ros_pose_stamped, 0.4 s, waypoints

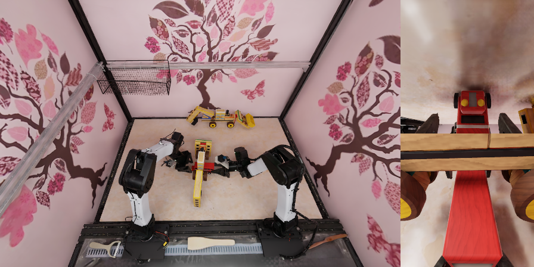R 312 -23 35, 10 93 -36, 99 -10 1, 36. L 319 110 46, -6 -51 -86, 99 -12 0, 56. Camera -123 63 887, 63 -1 -77, -2 -100 0
right_pose: {position: {x: 0.3116, y: -0.0227, z: 0.0351}, orientation: {x: -0.611, y: -0.552, z: -0.423, w: 0.378}}
right_gripper: {position: 0.0358}
left_pose: {position: {x: 0.3193, y: 0.1104, z: 0.0464}, orientation: {x: 0.721, y: 0.640, z: -0.198, w: 0.177}}
left_gripper: {position: 0.0559}

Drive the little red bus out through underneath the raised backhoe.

right_pose: {position: {x: 0.3167, y: 0.0025, z: 0.0388}, orientation: {x: -0.611, y: -0.551, z: -0.426, w: 0.376}}
right_gripper: {position: 0.0222}
left_gripper: {position: 0.0567}
